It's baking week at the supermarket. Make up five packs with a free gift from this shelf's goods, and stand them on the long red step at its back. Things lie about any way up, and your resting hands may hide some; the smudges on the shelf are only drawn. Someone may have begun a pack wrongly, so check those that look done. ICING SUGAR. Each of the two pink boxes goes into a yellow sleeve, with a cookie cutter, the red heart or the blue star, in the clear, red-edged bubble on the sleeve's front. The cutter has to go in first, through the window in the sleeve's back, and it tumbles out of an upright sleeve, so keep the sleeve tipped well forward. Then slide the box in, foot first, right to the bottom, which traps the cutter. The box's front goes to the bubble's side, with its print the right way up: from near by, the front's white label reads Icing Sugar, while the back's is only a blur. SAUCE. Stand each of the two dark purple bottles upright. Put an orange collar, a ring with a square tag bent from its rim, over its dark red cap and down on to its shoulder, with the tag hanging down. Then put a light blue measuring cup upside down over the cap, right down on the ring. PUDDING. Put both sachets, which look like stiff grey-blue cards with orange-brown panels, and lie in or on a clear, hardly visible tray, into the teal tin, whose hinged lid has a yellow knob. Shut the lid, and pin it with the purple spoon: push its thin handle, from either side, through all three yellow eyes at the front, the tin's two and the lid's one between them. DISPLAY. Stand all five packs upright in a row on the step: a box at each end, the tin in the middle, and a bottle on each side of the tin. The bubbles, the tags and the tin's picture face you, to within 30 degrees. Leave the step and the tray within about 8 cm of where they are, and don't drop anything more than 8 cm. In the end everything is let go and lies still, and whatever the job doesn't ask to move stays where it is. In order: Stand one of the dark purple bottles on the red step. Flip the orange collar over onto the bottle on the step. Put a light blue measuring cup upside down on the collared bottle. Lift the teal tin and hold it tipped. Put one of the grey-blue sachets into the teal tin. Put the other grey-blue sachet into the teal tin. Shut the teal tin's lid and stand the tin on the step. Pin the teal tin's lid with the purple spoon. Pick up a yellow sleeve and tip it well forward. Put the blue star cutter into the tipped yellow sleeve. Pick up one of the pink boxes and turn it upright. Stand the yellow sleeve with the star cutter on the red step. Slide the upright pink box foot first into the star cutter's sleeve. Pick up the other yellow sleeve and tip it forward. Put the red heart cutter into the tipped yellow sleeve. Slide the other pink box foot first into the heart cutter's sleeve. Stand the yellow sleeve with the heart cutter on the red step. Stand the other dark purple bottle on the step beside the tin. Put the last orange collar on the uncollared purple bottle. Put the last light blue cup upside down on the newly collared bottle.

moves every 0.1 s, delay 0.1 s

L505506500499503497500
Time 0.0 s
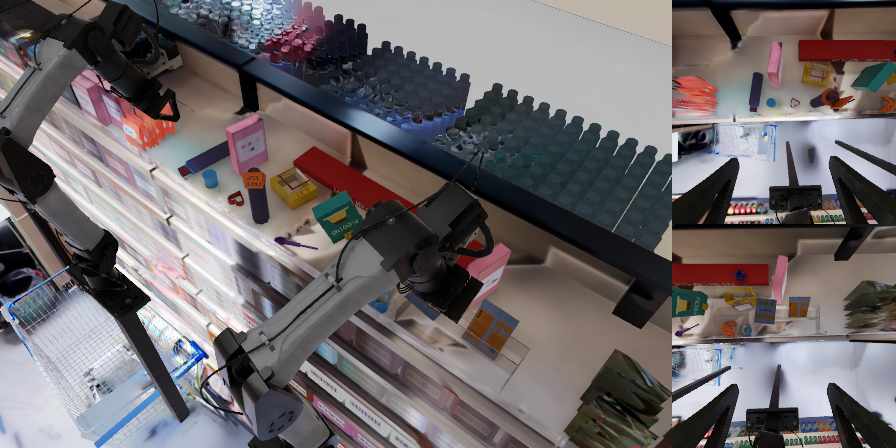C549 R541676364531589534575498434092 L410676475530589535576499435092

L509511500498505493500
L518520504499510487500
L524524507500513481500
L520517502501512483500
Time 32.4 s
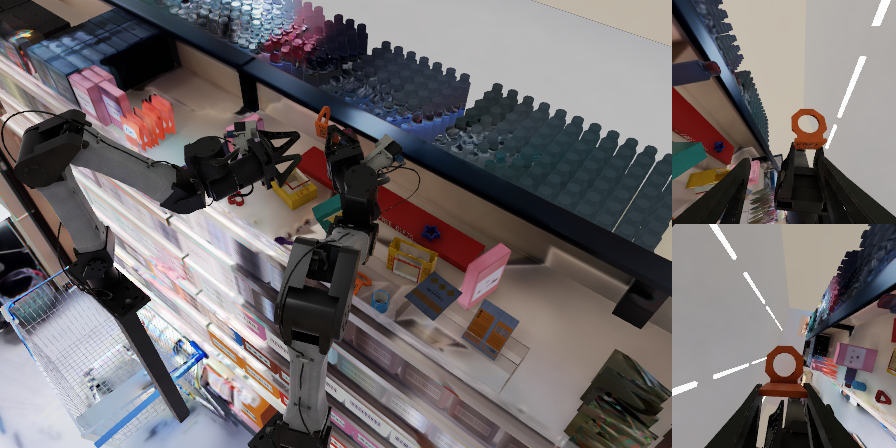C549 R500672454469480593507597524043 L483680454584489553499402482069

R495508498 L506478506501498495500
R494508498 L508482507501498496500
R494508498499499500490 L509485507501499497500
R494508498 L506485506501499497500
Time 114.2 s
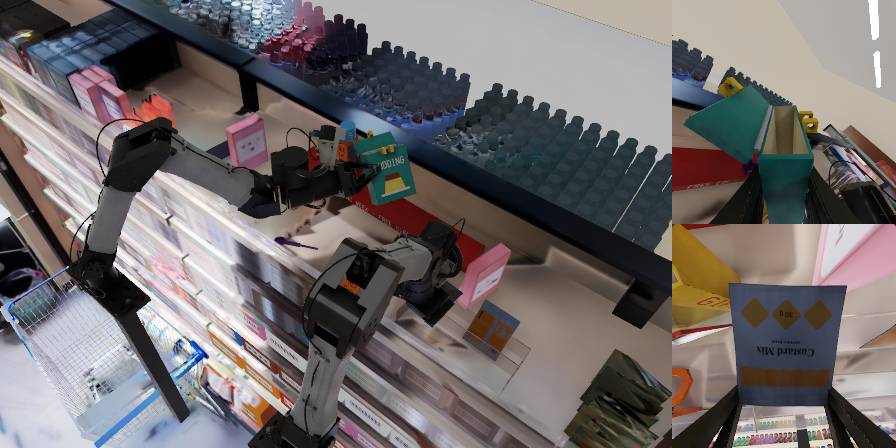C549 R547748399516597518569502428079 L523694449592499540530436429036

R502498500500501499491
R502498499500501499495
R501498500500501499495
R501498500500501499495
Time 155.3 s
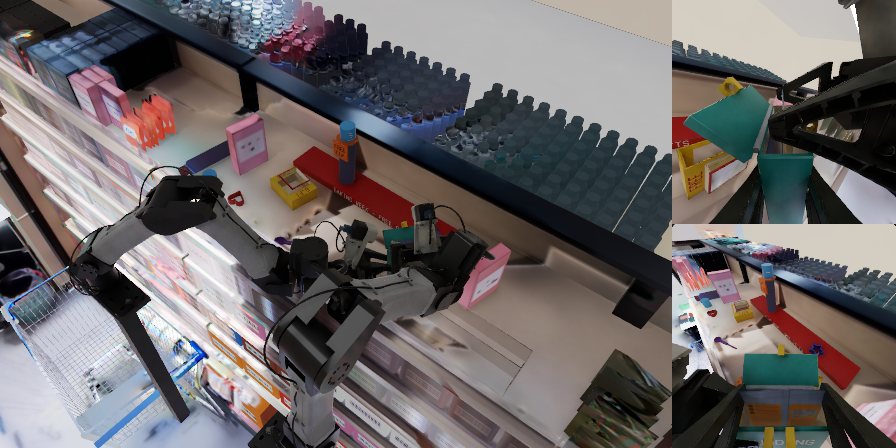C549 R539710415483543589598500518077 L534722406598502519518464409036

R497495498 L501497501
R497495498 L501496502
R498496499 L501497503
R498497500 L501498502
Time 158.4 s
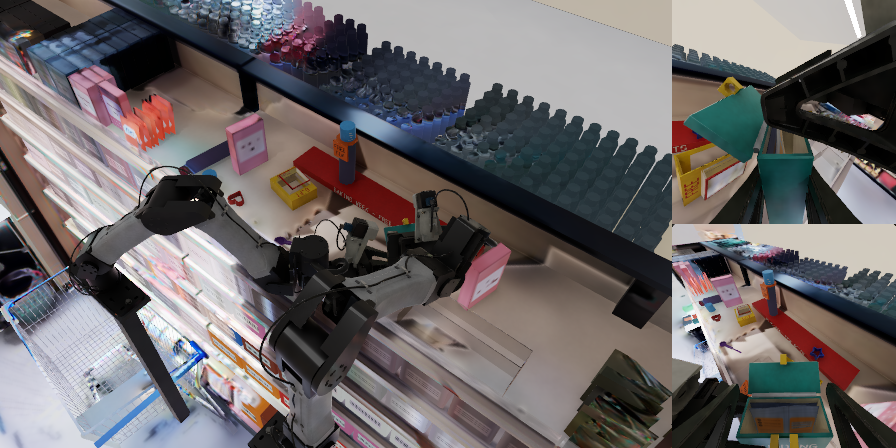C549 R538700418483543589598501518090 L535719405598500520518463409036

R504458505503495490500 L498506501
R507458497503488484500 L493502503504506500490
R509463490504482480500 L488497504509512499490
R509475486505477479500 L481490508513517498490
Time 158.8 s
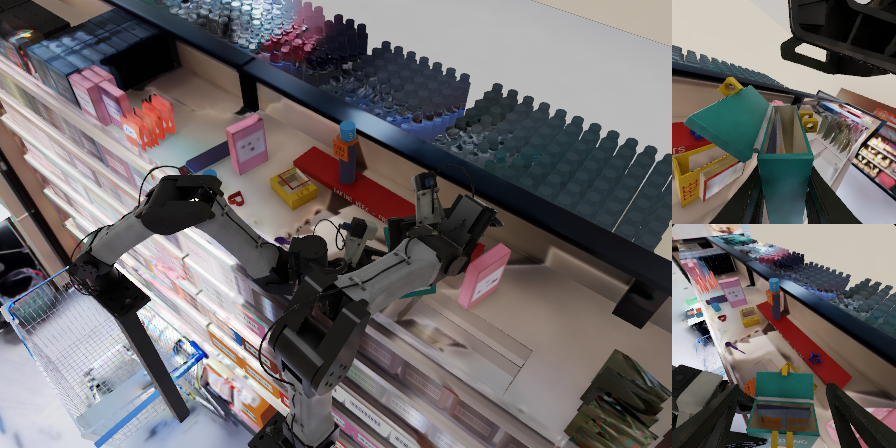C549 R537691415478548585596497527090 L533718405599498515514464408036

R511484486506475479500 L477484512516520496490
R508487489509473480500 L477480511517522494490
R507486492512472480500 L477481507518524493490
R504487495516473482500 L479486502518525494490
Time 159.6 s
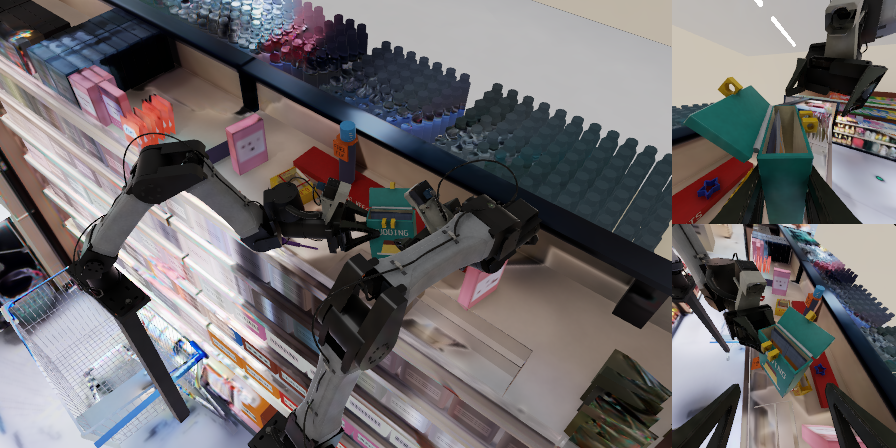C549 R535689405447548570571479567086 L523702418595481475473494404036

R494502515515490495491 L485490501518525493490
R494501514510495498491 L488486501518525491490
R494503511505497500491 L491486501517524490490
R495501508503498501491 L493497499513518494490
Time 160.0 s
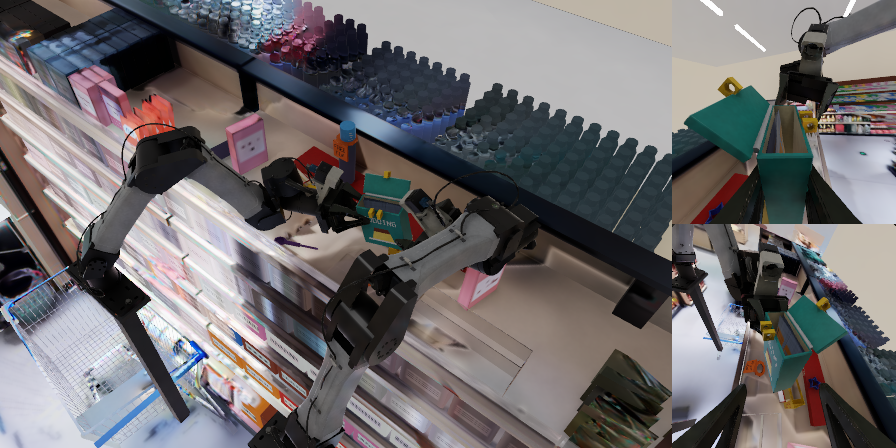C549 R534690408444543571564468570071 L518693421582476448451517414036

R498500506502499501492 L497509499511516498490
R498500505 L500518501509514501490
R499500505 L503519505508512501490
R499500505 L504524508505509503490
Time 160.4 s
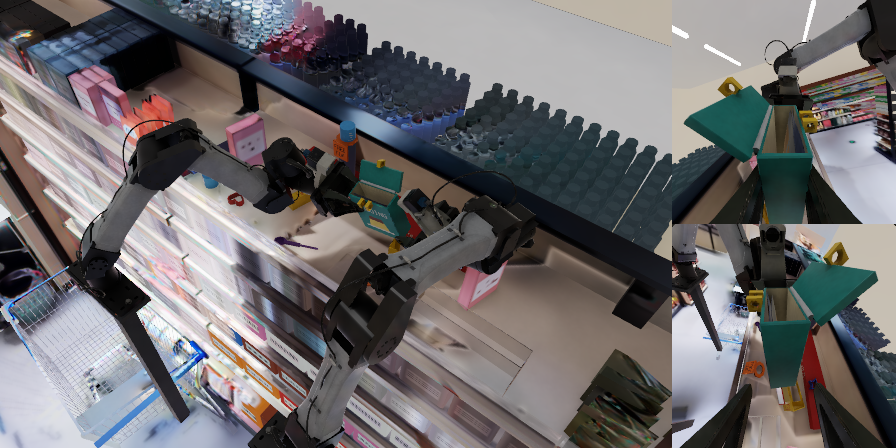C549 R534690408444543571564468570065 L517687420573476436442529424036

R499500504 L506527509503506504490
R499501503 L508527508502505504490
R500502502 L510524510502504504490
R500502501 L510523511501502504490
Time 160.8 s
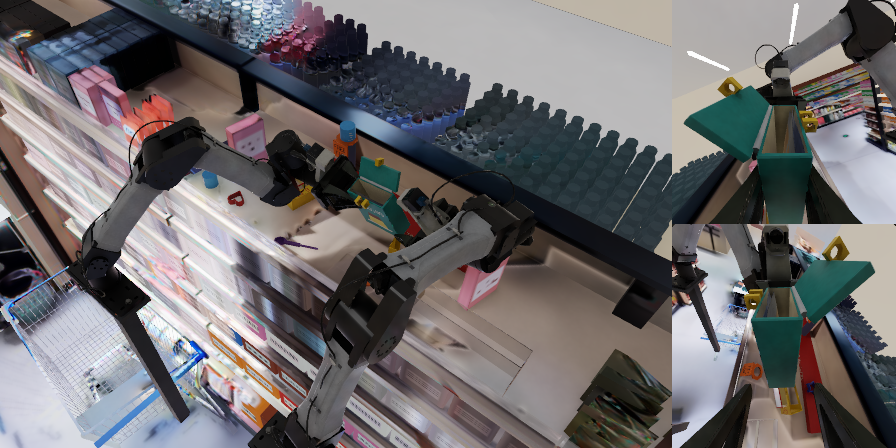C549 R533690409444542571563466570065 L517687421567478429438535430036

R501502501 L509524510500501505490
R501502501 L509526509498500506490
L509528508498499507490
L509528508497498507490
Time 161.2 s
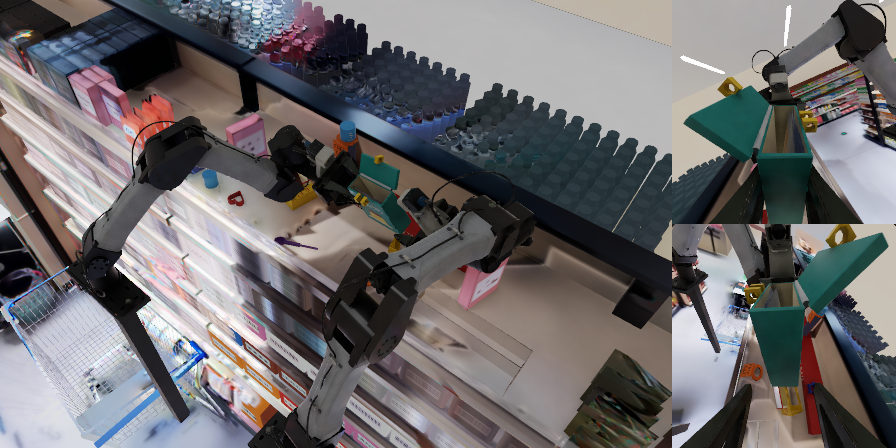C549 R534690409443541571564467570065 L517686422565479427437538432036

L509527508497498507490
L509527508497498506490
L508524508497498505490
L505515506498498504490
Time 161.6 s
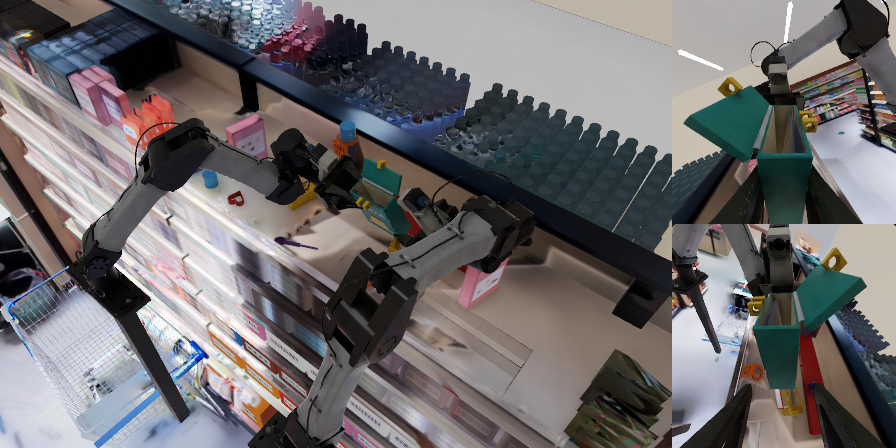C549 R533690409443541571564468570065 L518693423567481428435533431036

L503503503
L501496501
L500495500
L500495500
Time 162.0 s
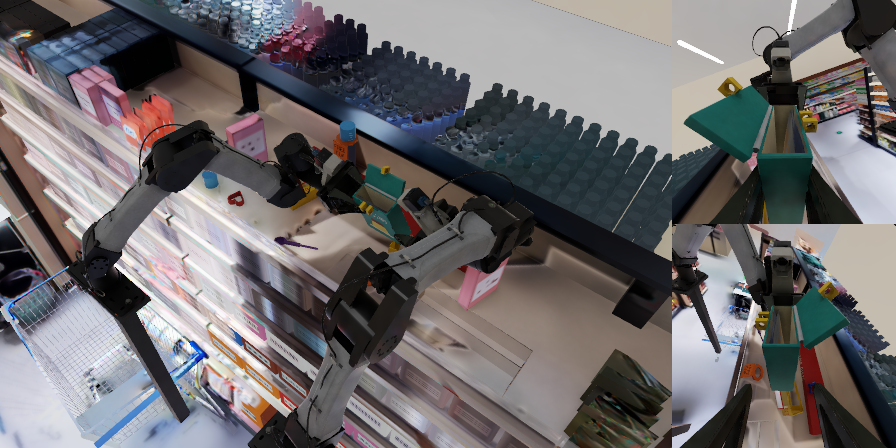C549 R533690409443541571564468570065 L519694424568482429436531430036

L500495500
L500496499
L499496499
L499496499
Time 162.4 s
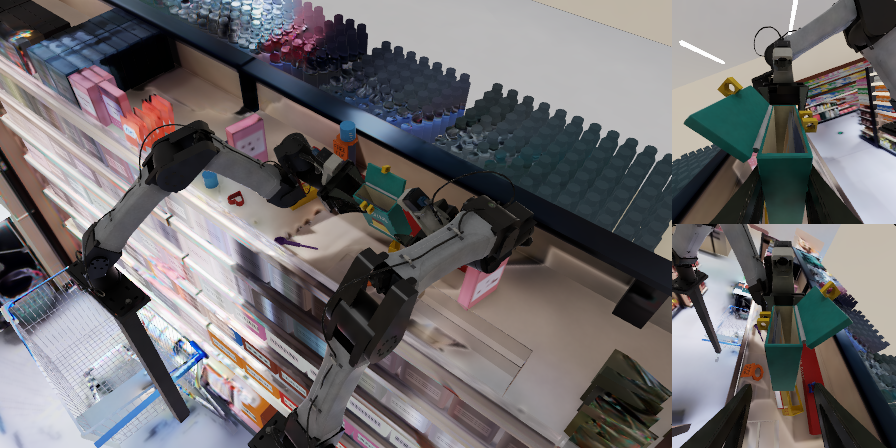C549 R533690409443541571564468570065 L519694424568481429436531430036

L499496499
L499496499
L499496499
R497503504499500501500 L499496499
R493507507497501503500 L499497499
R489510511497501503500 L499496499
R486512509495501505500 L499497499
R487508504495501505500 L499497499
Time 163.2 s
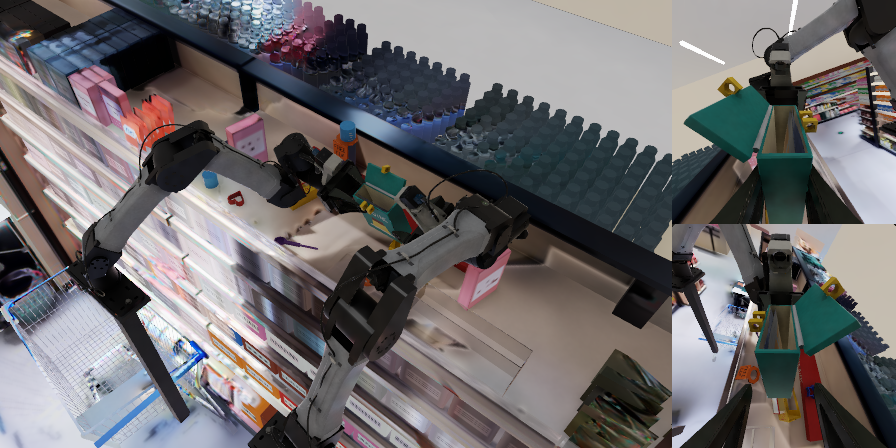C549 R531693414442541571564468570065 L519694424568481429436531430036

R490504502497502503500 L499497499
R492503502 L499497499
R490501501 L499497499
R489498501 L499497499
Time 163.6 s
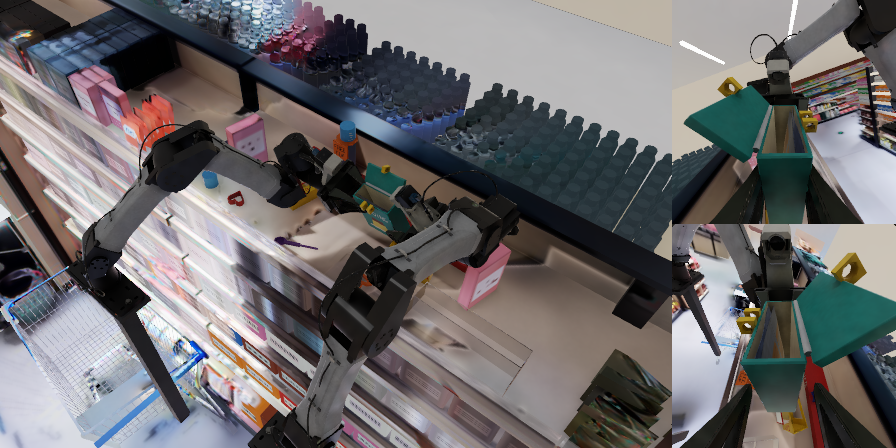C549 R530697417442541571565471570065 L519694424568481429436532430036

R491495498 L499498499
R492494498500500498500
R493494500502500496500
R494494499502500496500
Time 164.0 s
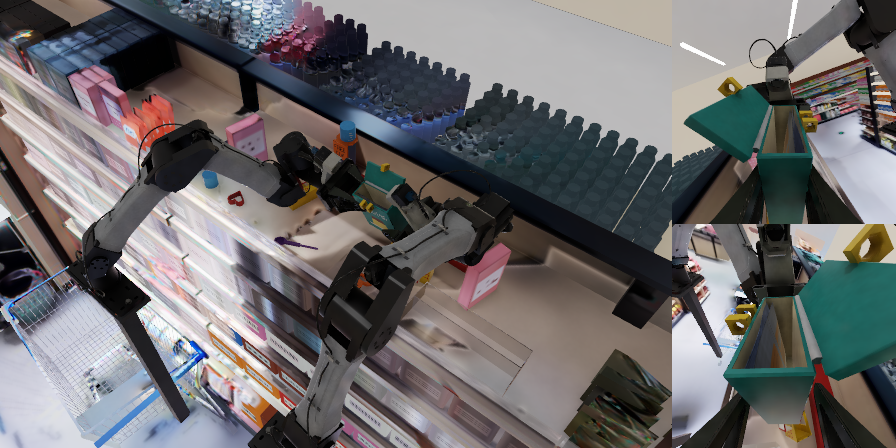C549 R529698419442541571564470570065 L519693424568481429436532430036

R494494496
R495492494
R496492494
R496492494
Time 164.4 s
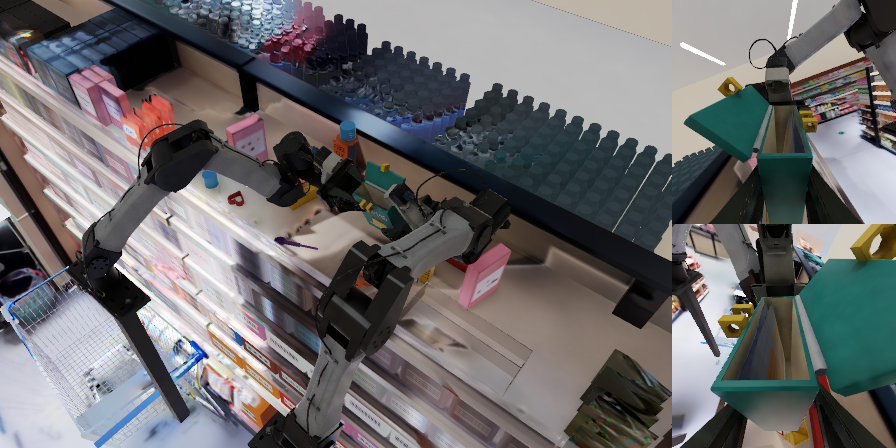C549 R528698419442541570564470570065 L519693424568481429436532430036

R496492494
R497492495
R498496497
hold
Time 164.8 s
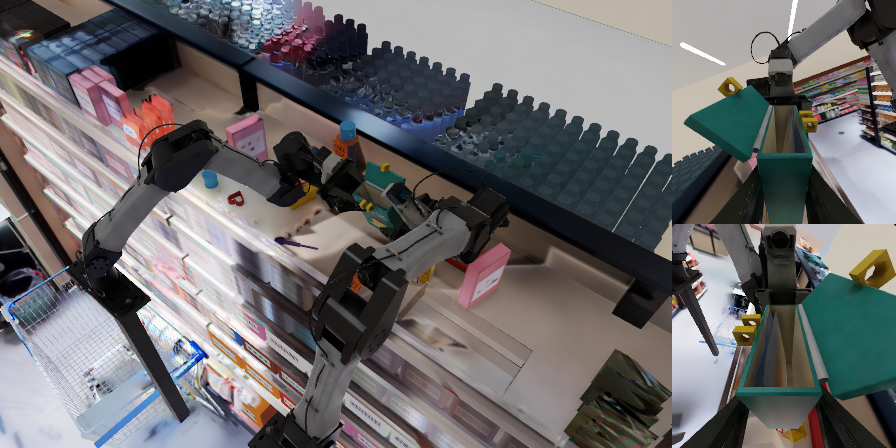C549 R527695418443542571564468570065 L519693424568481429436532430036

R500503499
hold
hold
hold
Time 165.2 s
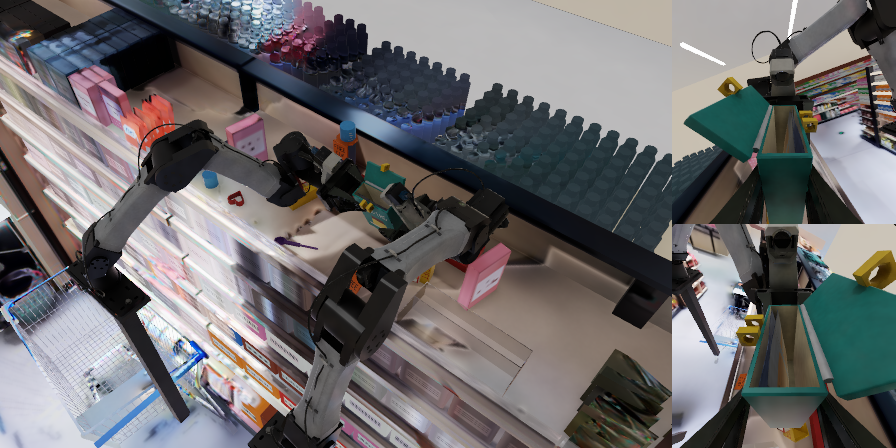C549 R527696418443542571564468570065 L519693424568481429436532430036

hold
R501500500500500500460
R500500500500500500460
R501500500500500500460
R500500500500500500465
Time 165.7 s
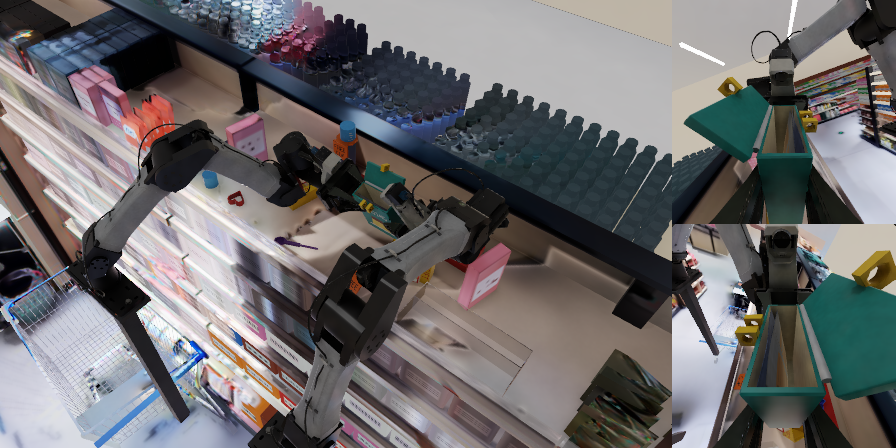C549 R527696418443542571564468570036 L519693424568481429436532430036

R500500500500500500465
R500500500500500500465
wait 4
L500501501500500500520
L500501501500500500520
L501501500500500500517
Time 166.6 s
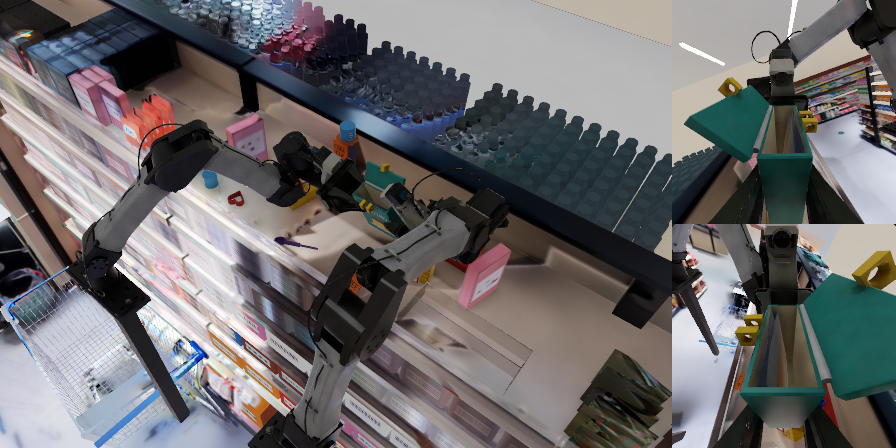C549 R527697418444544571564468570036 L519693424568481430437532430054

R499497501 L500502499
R499496501 L500503499
R499496501 L500503500
R499496501 L500502500
R499496501 L500502500
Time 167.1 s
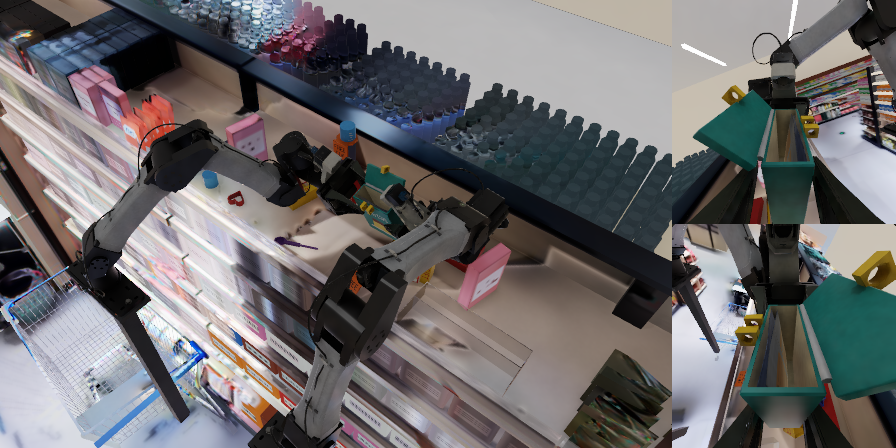C549 R527697418444544571564468570036 L519693424568481430437532430054

R499496501 L500502499
R499497501 L500502499
L500502500
L500502500
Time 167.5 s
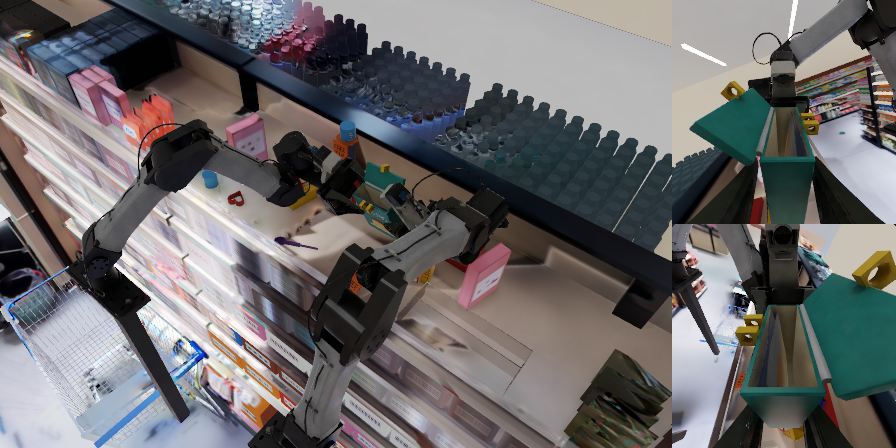C549 R527696418443542571564468570036 L519693424568481430437532430054

L500502500
L500502499
L500502499
L500502499
L500502499
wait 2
L499502501
L497502503499501501500
L487504512
L478509523499501503500
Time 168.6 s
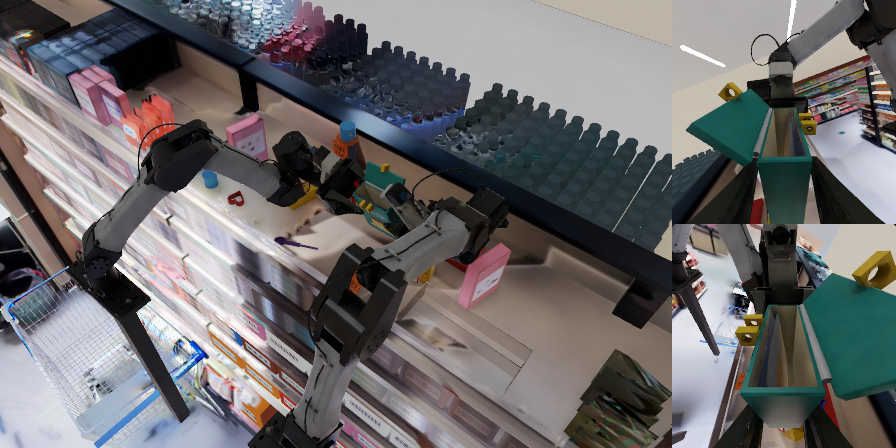C549 R527696418443542571564469570036 L517693425567480428437535431054

L481511523498500505500
L477508525500499503500
L471503522504498499500
L475500514504499499500
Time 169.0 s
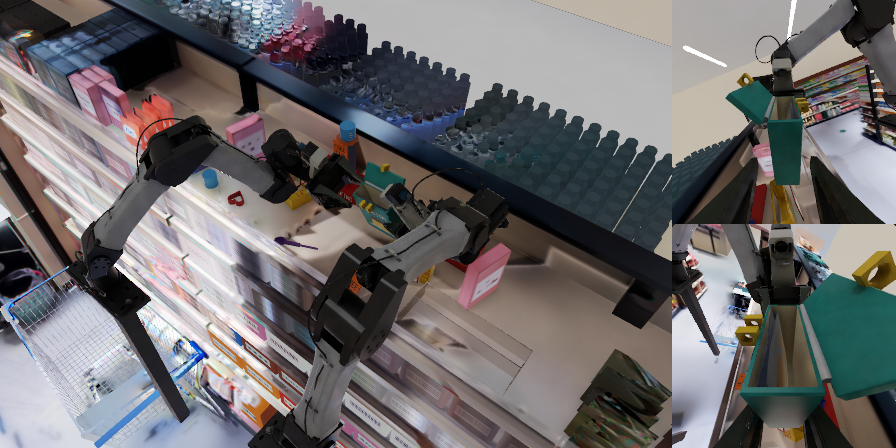C549 R527696418443542571564469570036 L511697432568482429437534430054

R501497500501501498490 L476498507507496503500
R501494501502502497490 L476499498511493506500
R503486503507504492490 L474501492515492508500
R502479502510505488490 L474501492518491506500
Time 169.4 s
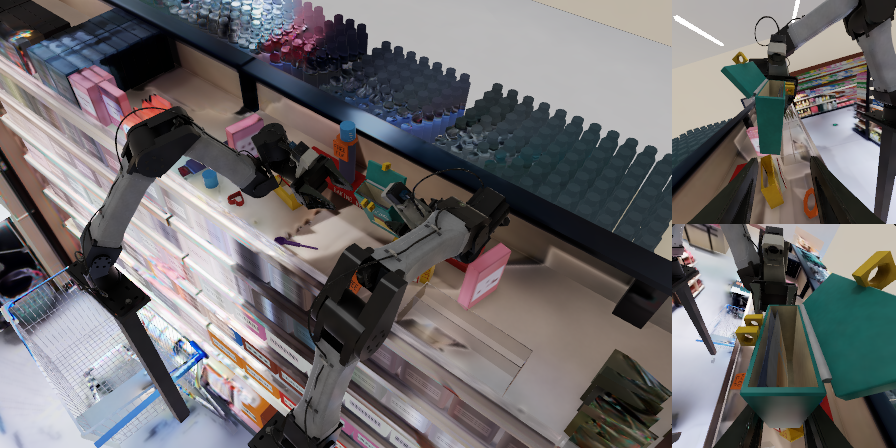C549 R530694420448540575563459566036 L501701432574499432434522428054

R500475500511506486490 L478507495518490507500
R500475501511507485490 L481514498517490510500
R502480502511507486490 L483518501516490512500
R504484502510508487490 L483519504516490513500
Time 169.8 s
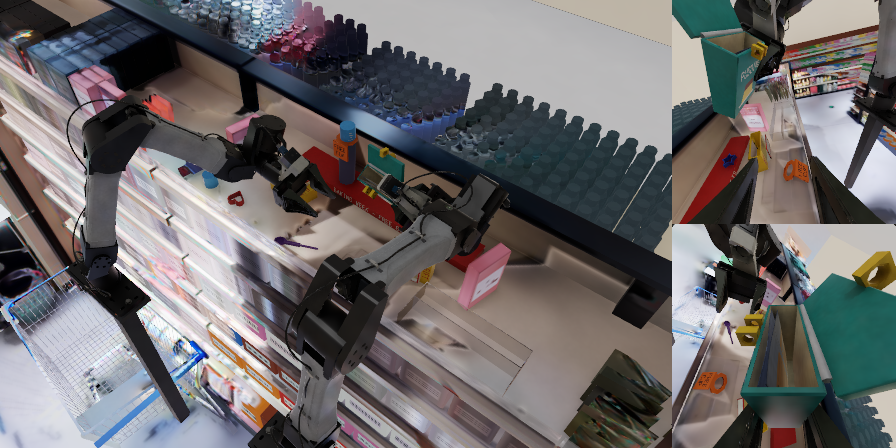C549 R531683422458534584556437554036 L494706431577519439436516425054

R506486503509508487490 L484519505516490515500
R507485504509509486490 L484520505515490517500
R507484504511509485490 L486520506515490517500
R508483504511510484490 L488518507514490517500
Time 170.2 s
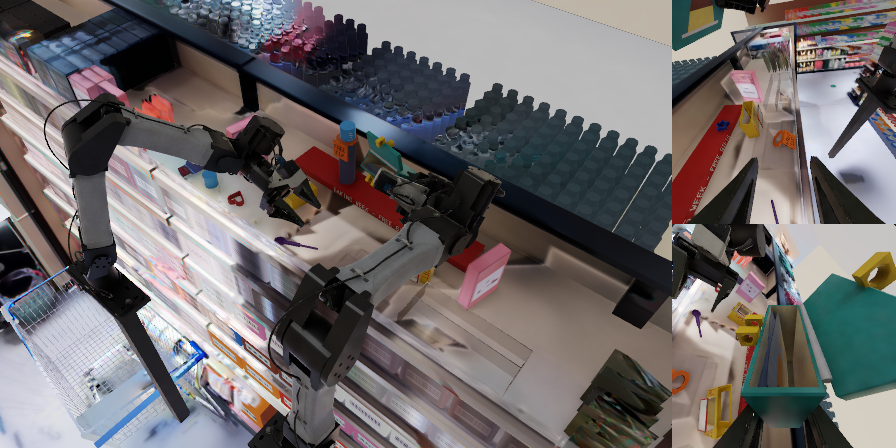C549 R533675425468525591545419538036 L487714431574543449440508420054

R509483504511510485490 L489516510514490518500
R510482505512511484490 L491513512514490518500
R511483505512511485490 L494509515515490517500
R511483505512511486490 L496508516515490517500
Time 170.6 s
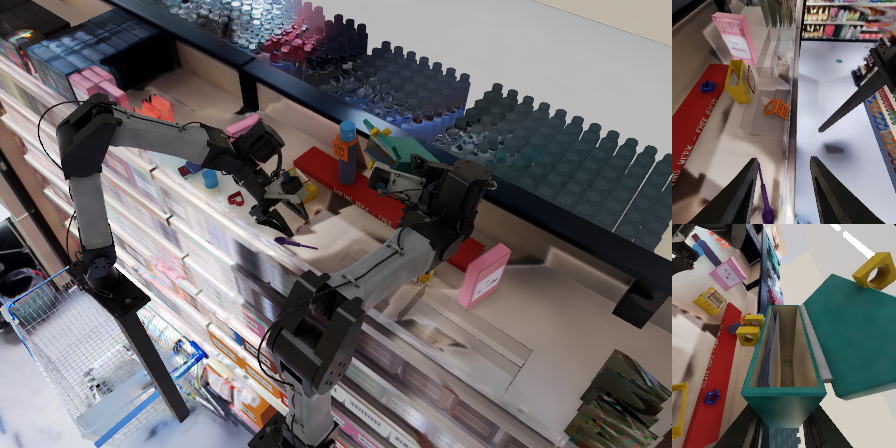C549 R535666428476512596527405518036 L480723433562568462447501415054

R510488502508510490490 L496510517515490518500
R508494500504509494490 L497513519514489519500
R507500499502508497490 L497519521513489521500
R506501499501507497490 L497525522511488523500
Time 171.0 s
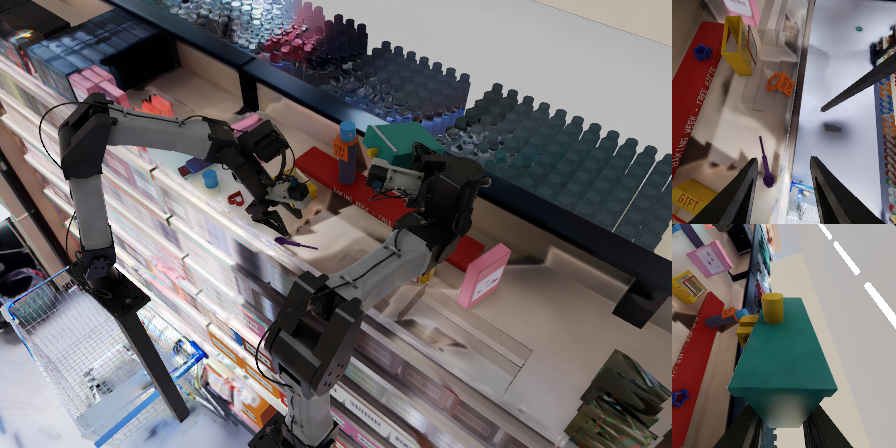C549 R536663429479507598521403512036 L477726436548584476454501411054

R505502498500507498490 L498527523511488523476
R505502498500506499490 L499526524511488522476
R506502498500506499490 L500524525512488521488
R506502498500506499490 L500525525512488521500
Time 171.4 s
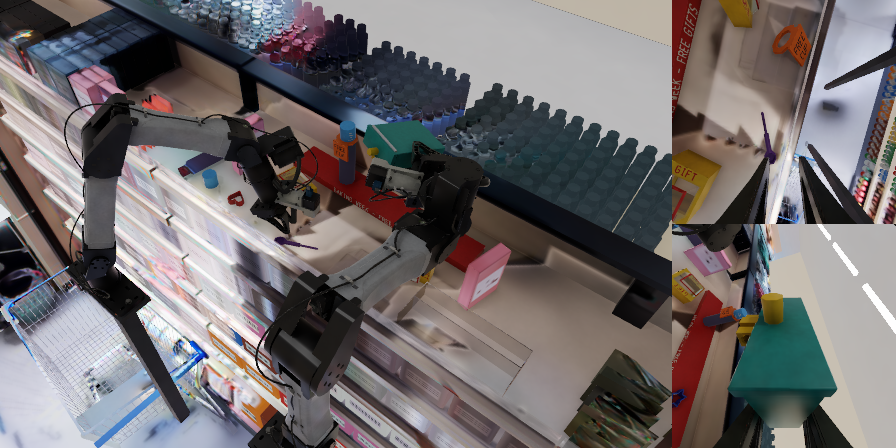C549 R535663429479507598521403512036 L475733441530595487461499408031

R506501499500506499490 L500525526511489522500
R504500499500505499490 L500525525511489522500
R503499500500503499490 L502519520509492515500
L502519513507494510500
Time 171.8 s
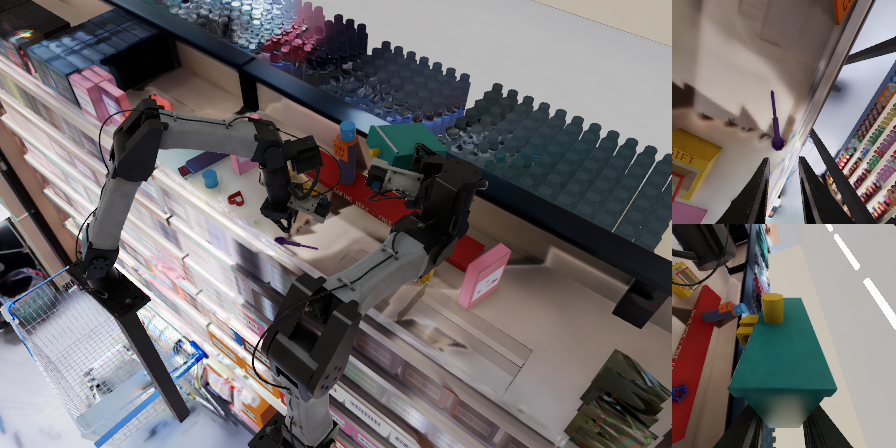C549 R537663428484508598521403511036 L474740448509600497469499405031

L501518508504496507500
L500519505503497506500
L499520503502497506500
L499515502502498505500
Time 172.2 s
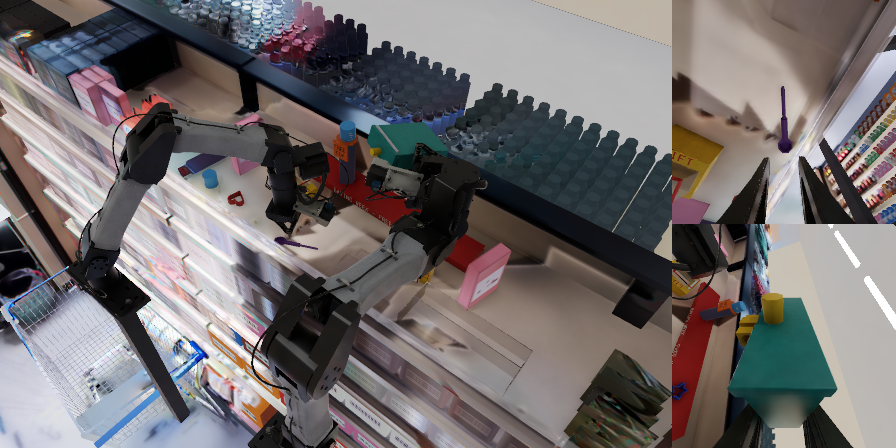C549 R537663429485508599521403511036 L474744450504600500472501404031

L500514501501498504500
L501514500501499503500
L501515500
L501517500
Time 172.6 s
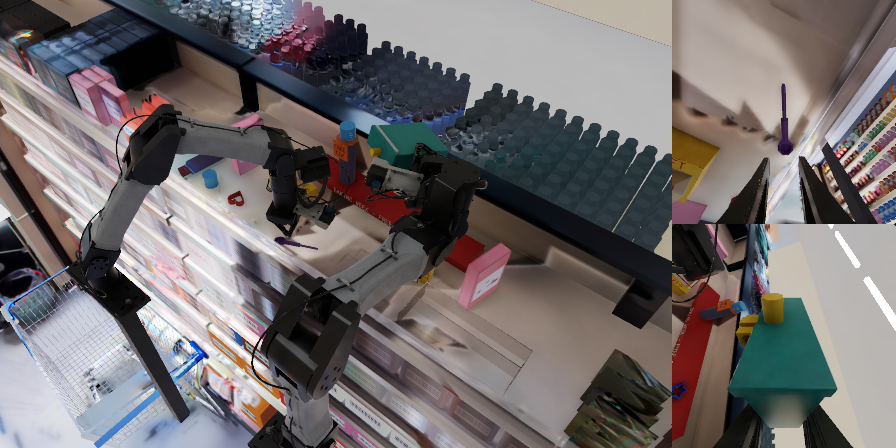C549 R537663429485508599521403511036 L474745450503600500472501404031

L500519499
L498518498500499503500
L496517498500499504500
L495516498500499505500
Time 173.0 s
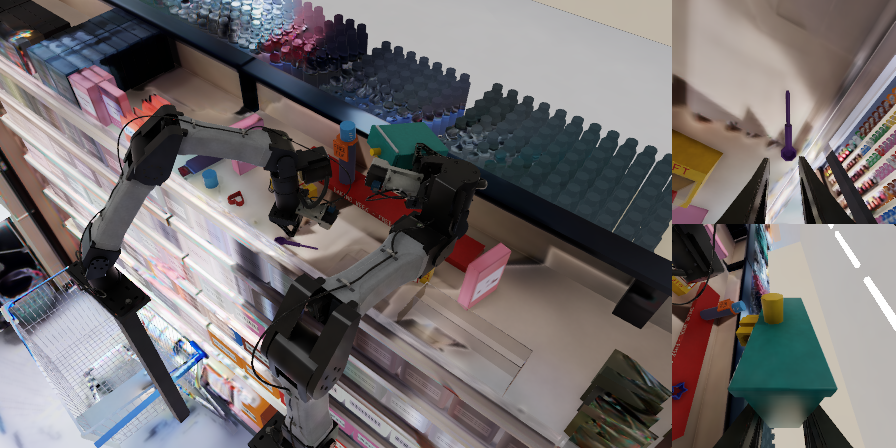C549 R537663429485508599521403511036 L475746450505600501472502404031

L495515498500499505500
L495515498500499505500
L495514498500499504500
L496511498500499503500
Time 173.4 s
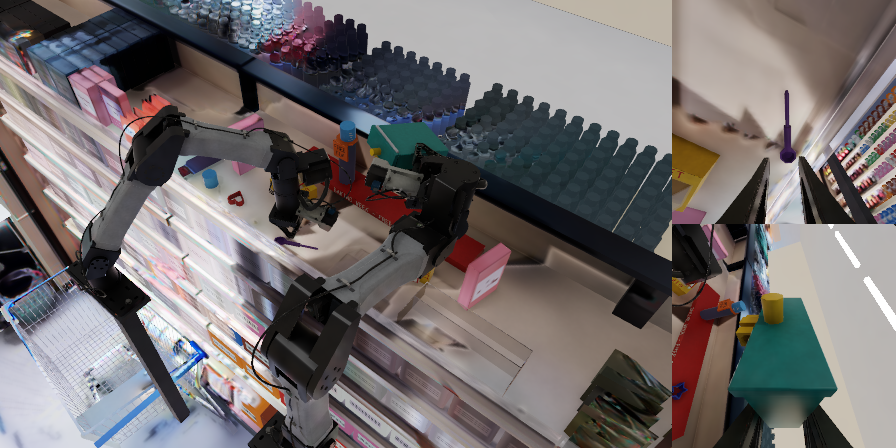C549 R537663429485508599521403511036 L475748450502600500472501404031

L497506499
L498503500
L499502500
hold
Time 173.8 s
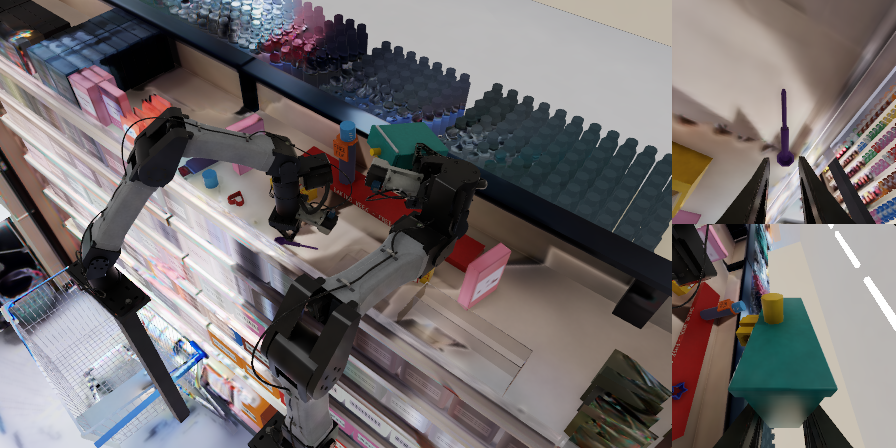C549 R537663429485508599521403511036 L474750450501600500473500404031

hold
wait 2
L500506500500499501500
L500510501
L499510500
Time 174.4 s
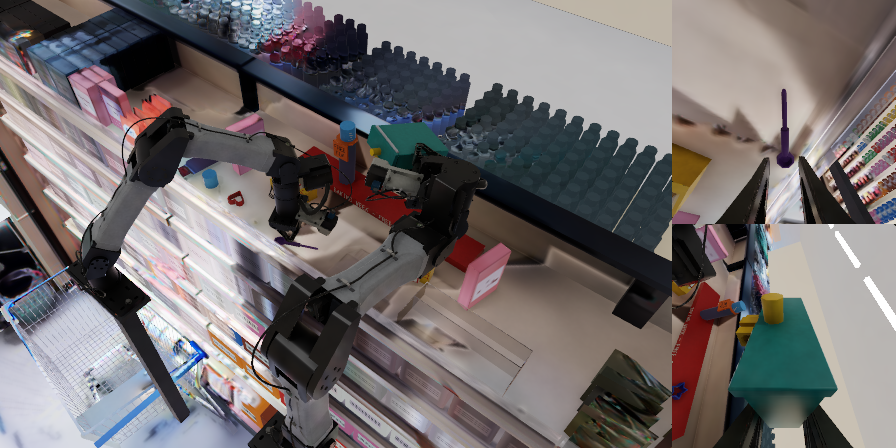C549 R537663429485508599521403511036 L474752450501600500473500404031

L498510500
L499508500
L500508500
L499508500
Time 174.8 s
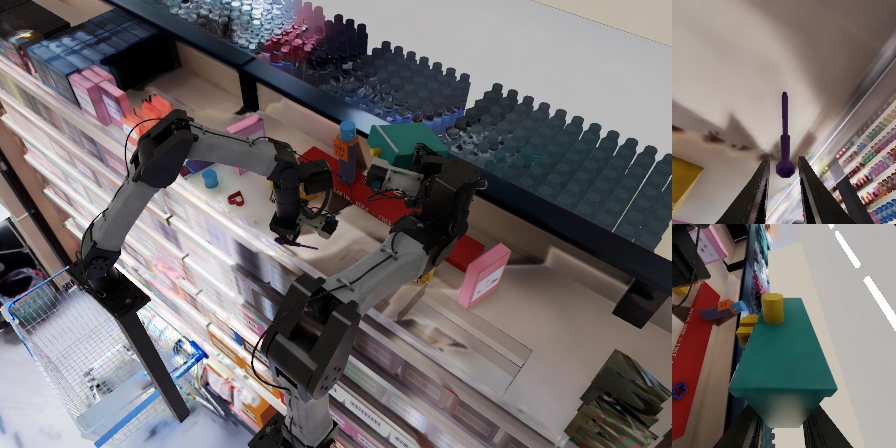C549 R537663429485508599521403511036 L474754450501600500474500404031

L500509500
L501508500
L500506500
L500503500
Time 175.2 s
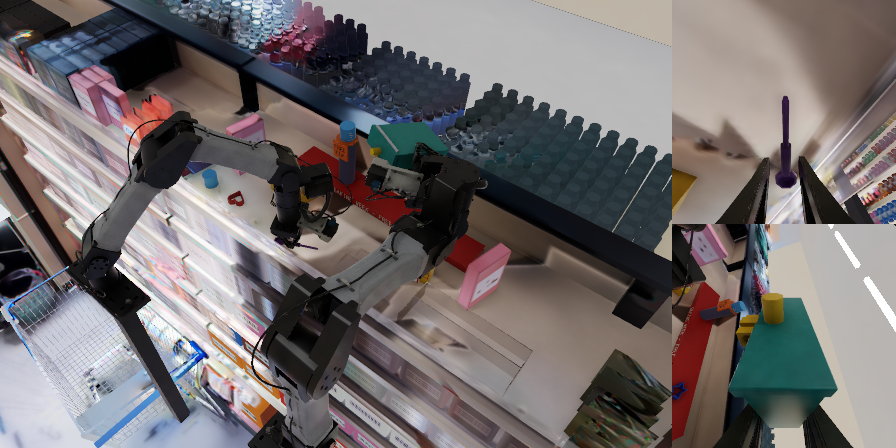C549 R537663429485508599521403511036 L474757450501600500474500404031

hold
hold
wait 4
L501499500500500499470
L501499500500500499470
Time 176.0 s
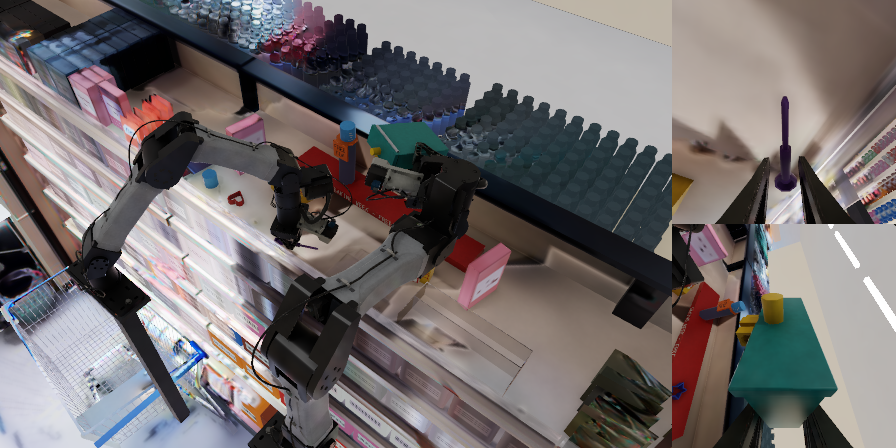C549 R537663429485508599521403511036 L474757450501600500474500404009

L500499500500500500491
L499499500500500500492
L499499500500500500492
L499499500500500500492
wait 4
R499502499500500503490 L501495500
R497502497499501505490 L503491501500500498492
R493507492497501512490 L504476501
